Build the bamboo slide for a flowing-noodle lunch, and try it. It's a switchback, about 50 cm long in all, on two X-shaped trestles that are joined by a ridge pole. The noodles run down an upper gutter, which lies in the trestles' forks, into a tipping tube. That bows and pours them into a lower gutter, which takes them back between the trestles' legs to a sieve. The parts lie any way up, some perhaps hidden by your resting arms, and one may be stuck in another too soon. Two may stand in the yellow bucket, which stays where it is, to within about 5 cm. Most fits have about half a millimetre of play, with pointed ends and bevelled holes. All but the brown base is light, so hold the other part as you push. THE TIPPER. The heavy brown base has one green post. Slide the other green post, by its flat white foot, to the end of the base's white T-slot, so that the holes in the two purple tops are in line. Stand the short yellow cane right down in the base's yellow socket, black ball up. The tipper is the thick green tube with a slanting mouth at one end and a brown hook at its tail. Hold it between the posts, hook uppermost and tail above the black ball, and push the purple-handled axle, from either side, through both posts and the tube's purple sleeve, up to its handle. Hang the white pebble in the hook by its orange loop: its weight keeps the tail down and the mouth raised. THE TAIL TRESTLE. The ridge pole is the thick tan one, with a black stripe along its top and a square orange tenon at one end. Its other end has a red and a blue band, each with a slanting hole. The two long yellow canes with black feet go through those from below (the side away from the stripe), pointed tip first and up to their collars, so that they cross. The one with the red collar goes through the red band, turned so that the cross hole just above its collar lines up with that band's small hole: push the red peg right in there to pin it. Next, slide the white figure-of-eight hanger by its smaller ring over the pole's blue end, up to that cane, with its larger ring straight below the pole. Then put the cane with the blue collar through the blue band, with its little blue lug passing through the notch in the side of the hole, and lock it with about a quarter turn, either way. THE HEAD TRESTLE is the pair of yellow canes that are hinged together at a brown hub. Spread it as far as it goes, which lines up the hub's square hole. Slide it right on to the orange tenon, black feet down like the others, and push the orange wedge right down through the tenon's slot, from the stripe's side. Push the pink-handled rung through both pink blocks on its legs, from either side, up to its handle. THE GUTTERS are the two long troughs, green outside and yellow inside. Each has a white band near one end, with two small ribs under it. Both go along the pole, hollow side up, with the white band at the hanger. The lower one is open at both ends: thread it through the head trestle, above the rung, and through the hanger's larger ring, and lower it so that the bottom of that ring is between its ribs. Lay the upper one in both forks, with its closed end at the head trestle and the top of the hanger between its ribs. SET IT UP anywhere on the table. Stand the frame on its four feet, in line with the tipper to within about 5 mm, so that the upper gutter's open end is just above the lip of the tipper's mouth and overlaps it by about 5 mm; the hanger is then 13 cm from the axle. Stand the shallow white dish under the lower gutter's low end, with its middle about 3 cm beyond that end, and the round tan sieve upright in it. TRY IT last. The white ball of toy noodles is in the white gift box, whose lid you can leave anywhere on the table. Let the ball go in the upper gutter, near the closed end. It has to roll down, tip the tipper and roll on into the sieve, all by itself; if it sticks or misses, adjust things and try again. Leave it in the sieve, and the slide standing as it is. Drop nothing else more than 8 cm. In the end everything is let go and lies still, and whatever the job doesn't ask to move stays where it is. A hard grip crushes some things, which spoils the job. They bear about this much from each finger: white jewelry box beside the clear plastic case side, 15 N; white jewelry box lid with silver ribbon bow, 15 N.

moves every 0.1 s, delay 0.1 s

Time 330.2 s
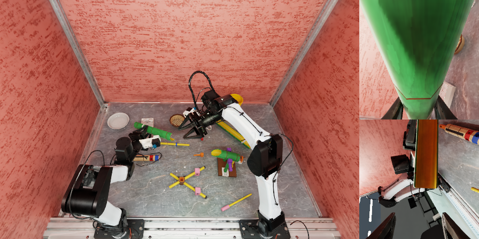C551 R502657358414534462539592492058 L461679385539508592532592478040

R493496499493500503500 L512474493513506494490
R494497499495499503500 L510475495511505494490
R495498499496499503500 L508477496510504495490
R496497498498499503500 L506480497508503496490
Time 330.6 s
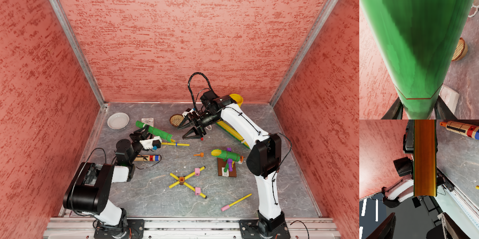C551 R501657358413531462539591486058 L463677384543502590533593482040

R497494497499499503500 L505483497507503496490
R497493497500499503500 L505484498506502496490
R498493496500499503500 L504484498506502496490
R498494497500499503500 L503486498505502497490
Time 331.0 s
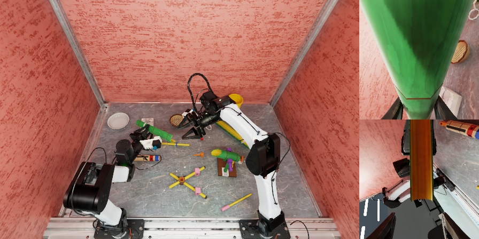C551 R500657358413530461538591485058 L464675383544499590534593485040

R499495498 L502490499504501498490
R500497498 L501493499
R501498498 L500497500
R501498498
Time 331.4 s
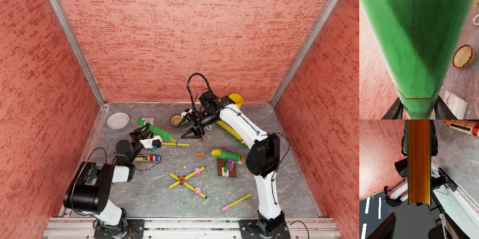C551 R499657358413528460537592485058 L464672383545495589536592487040

R501497499
R501496499
R501496499
R501496499
R501496499
R501496499
R501497499
